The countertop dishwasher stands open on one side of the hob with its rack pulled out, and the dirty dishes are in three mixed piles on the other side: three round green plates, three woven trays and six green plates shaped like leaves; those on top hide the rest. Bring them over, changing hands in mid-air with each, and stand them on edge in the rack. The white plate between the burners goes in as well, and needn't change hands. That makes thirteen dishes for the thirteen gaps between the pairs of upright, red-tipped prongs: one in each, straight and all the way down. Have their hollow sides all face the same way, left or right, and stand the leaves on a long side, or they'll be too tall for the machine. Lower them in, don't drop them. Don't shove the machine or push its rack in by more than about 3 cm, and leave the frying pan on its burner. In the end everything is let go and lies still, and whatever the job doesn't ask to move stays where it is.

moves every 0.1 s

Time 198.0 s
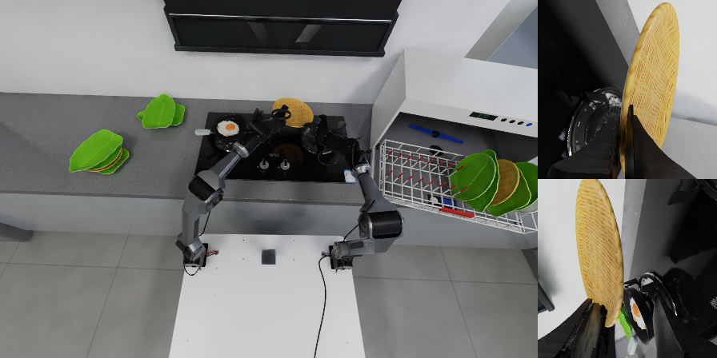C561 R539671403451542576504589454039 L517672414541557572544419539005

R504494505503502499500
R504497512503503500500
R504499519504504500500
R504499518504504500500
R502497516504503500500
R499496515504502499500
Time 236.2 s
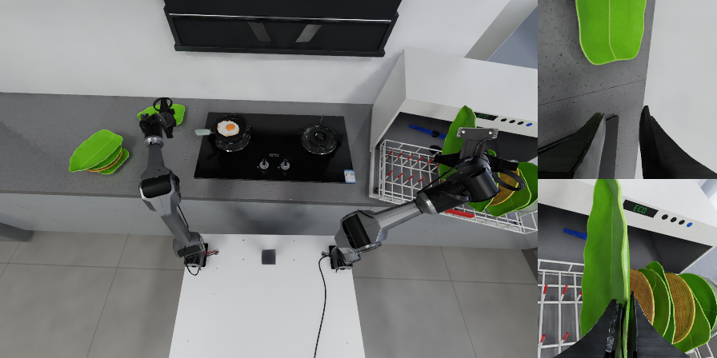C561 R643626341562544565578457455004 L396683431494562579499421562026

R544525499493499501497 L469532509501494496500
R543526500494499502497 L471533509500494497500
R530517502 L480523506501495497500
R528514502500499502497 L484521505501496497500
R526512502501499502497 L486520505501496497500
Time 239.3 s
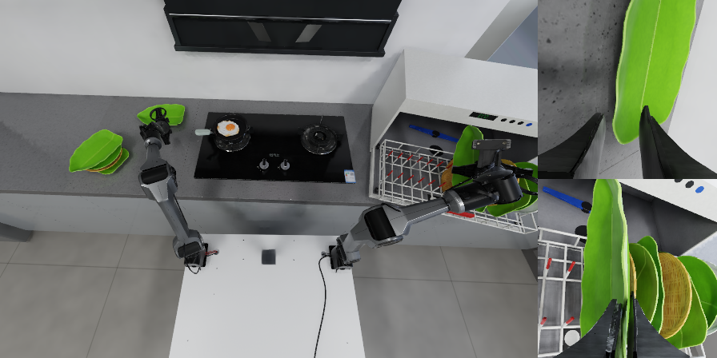C561 R662641340559555559581453464004 L380705441488564576489424563026

R505526505489502501497 L499510515493499499500
R502524505490502501497 L502510513495500499500
R501522505491502501497 L504510511497501499500
R504523505490502502497 L505509510
R507526505489502503497 L504509510
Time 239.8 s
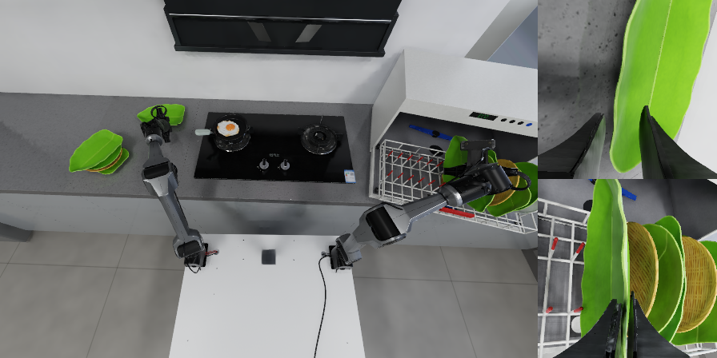C561 R663651343556565551582453468004 L378710446487568572487426567026

R509528505488501505497 L504508510
R510529504488501506497 L505507510
R509528503488501506497 L506503507
R508525502488501506497 L506500504
R505514499491500503497 L506497501499501501474
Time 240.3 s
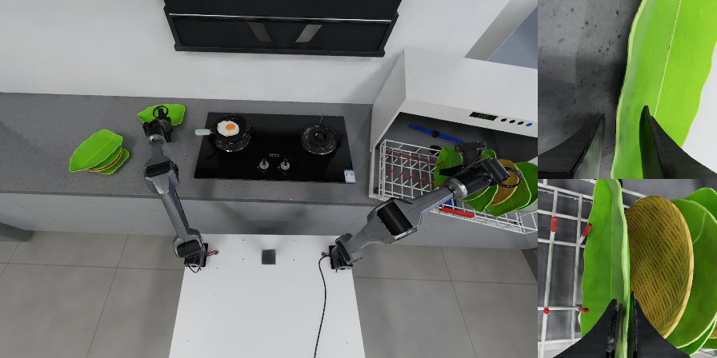C561 R667664347549576542587459473004 L377714449488568572487427567020

R501505497494500500497 L506496500499501501474
R498498495496500498497 L506495500500501500487
R497497495496500498497 L507499499499501500494
R497497494496500498497 L507501498498501500494
R498497494496500498497 L508502497498501500495
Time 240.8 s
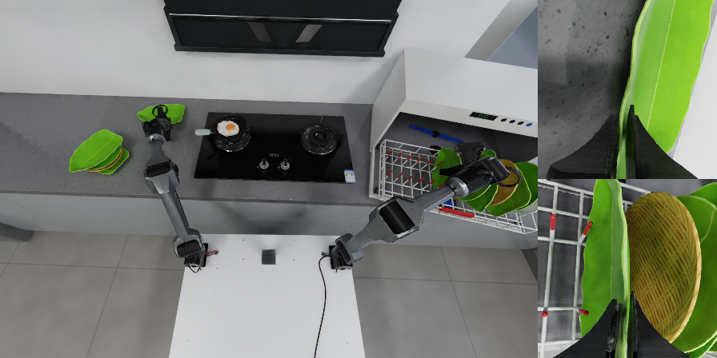C561 R668665347548577542588460473004 L377712449487567573487425565006

R498497494496500498497 L508496497
R498497494496500498497 L508490497
R497497494496500498497 L509484492501501500495
R497497494496500498497 L511479487504502500495
R497497494496499498497 L513474482508502501496
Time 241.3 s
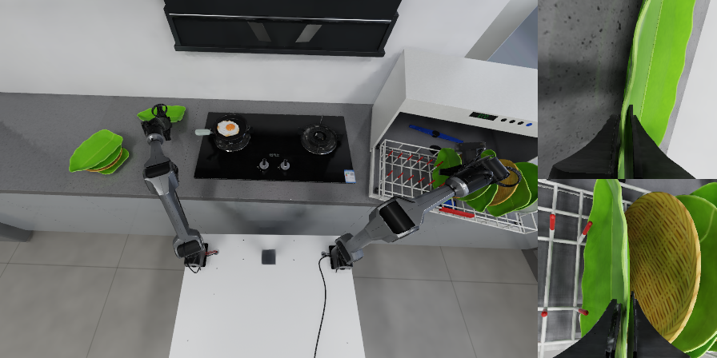C561 R668665347548577541588460473004 L379709447488565575488424564004

R497497494496500498497 L513469484511502503496
R497497494496499498497 L508468488512501504497
R497497494496499498497 L504464491512500504497
R497497494496499498497 L503466491511500504497
R497497495496499498497 L502470491510499503497
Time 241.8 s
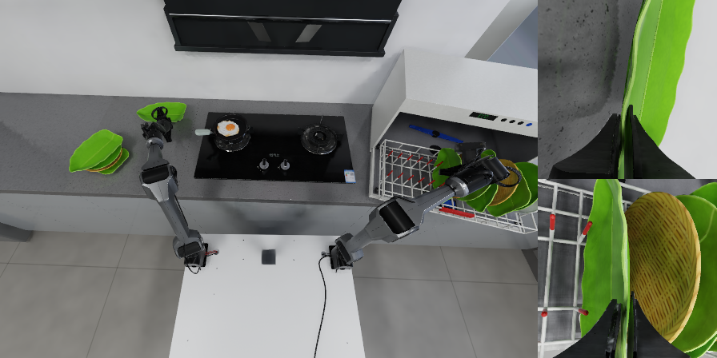C561 R668665347548577541588460473004 L382702443488556582490417556004

R497497495496499498497 L501473492509499503497
R497497495496499498497 L501476493508499503497
R497497495497499498497 L501478493507500503497
R498497495497500498497 L501480493506500502497
R498497495497500498497 L501480493506500502497
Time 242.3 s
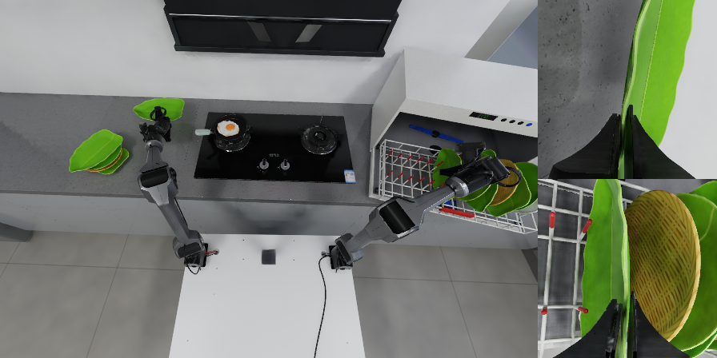C561 R668665347548578541588460473004 L383696441487549586491413549004

R497497496497500498497 L501481493506500502497
R498497495497499498497 L502484494504500502497
R498497495497500498497 L502487496
R498497495497500498497 L502490497
R497497496497499498497 L503492497
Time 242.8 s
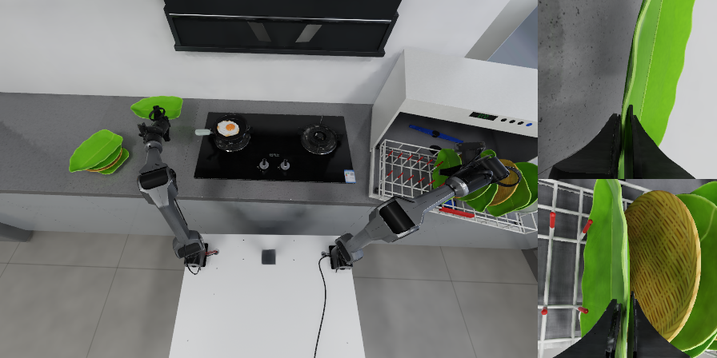C561 R668665347548578541588460473004 L382694440485546587492411545004

R498497495497500498497 L503492497
R498497495497500498497 L503492497
R498497495497500498497 L503491498
R498497495497500498497 L503491498
R498497495497500498497 L503491498
R498497496 L503491498
R498498497 L503491498
R498498498 L503492498
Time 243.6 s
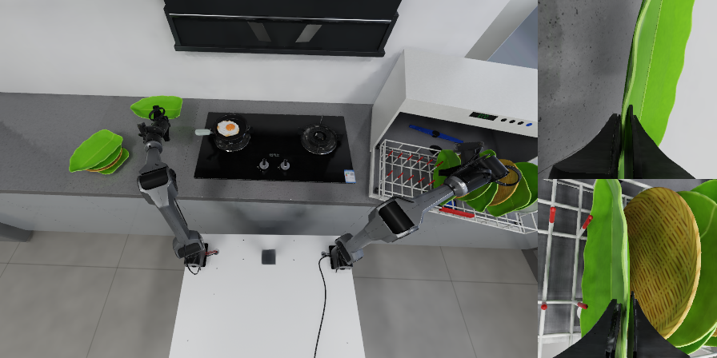C561 R668665346549578539587458475004 L382693440485546588492411545004

R499498499 L503494498
R499498499 L503494498
R499498500 L503495498
R499498500 L503495498
R499498500 L503495498
R499498499 L503495498
R499498499 L503495498
L503496498
L502497499
L502498499
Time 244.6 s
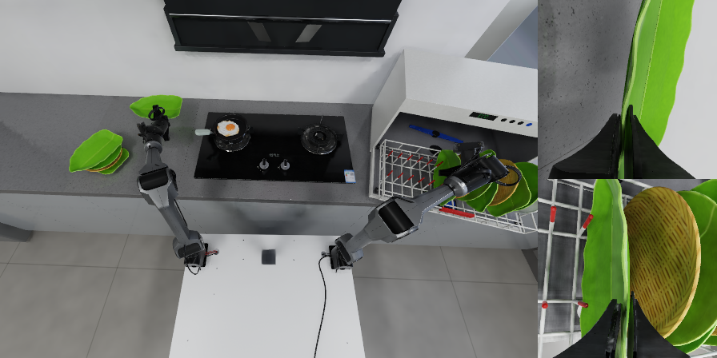C561 R667664346549578539587458475004 L382692440485545588492411545004

L502498499
L502498499
L502498499
L502498499
L502498499
L502499499
L502499499
L502500499
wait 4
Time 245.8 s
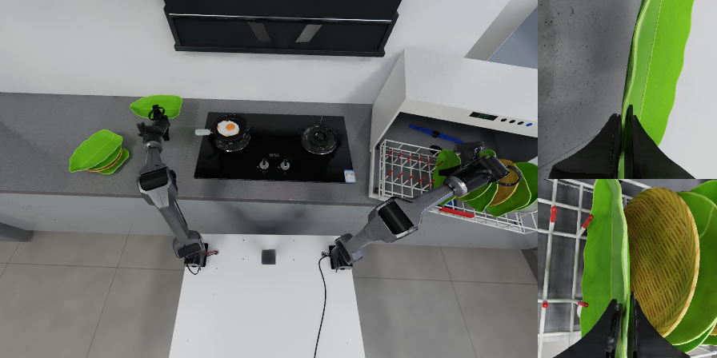C561 R667664346549578539587458475004 L382692440485545588492411545004

hold
hold
hold
hold
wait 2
R500500500500500500527 L509489498501503500497
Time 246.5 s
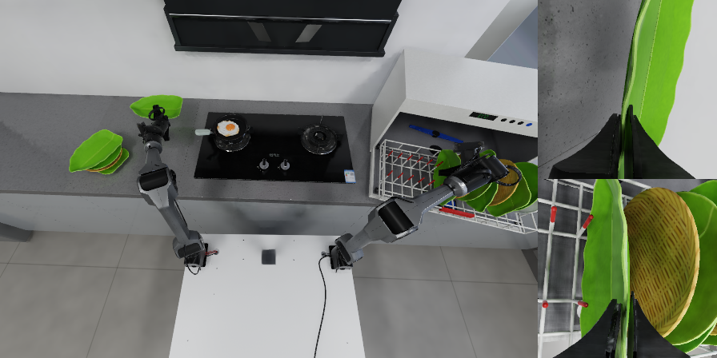C561 R667664346549578539587457475008 L383692440486545588493411545004

R500500500500500500527 L518477496502507500497
R502500500500500500519 L526469495502510501497
R504500500 L531467495502511501497
R499493496 L534469495502511501497
R494488492 L536470495503512501497
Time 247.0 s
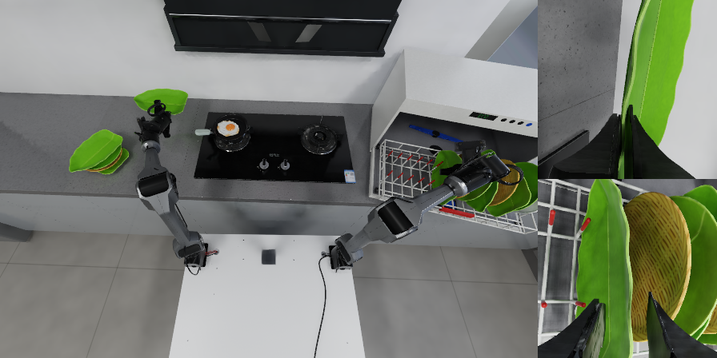C561 R667662345550577539586456475030 L392680436496543590498410543004

R488484488500500501500 L539472495502512501497
R484479485501500500500 L541474495502513501497
R477481496505500501510 L543477495501513500497
R472485508509500503510 L543479495501513500497
R469495522512501507506 L543481495501513501497
